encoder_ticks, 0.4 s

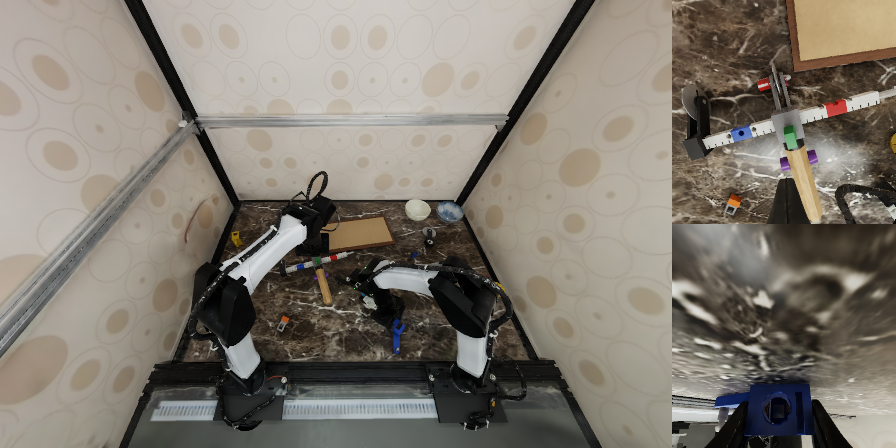R joints 49 115 70 -74 0 1, 148 -131 25, -33 -37 -87, 73 -68 0, 40. L joints -30 103 93 -69 -7 -30, 339 134 169, 23 1 -97, 2 -100 -1, 0. Camera -55 64 799, 63 -1 -77, -1 -100 0
2609,3356,2839,1207,2052,2065,40,1704,3225,3106,1265,1965,1704,0

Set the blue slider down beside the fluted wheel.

2608,3319,2880,1126,2053,2066,0,1704,3225,3106,1265,1965,1704,0
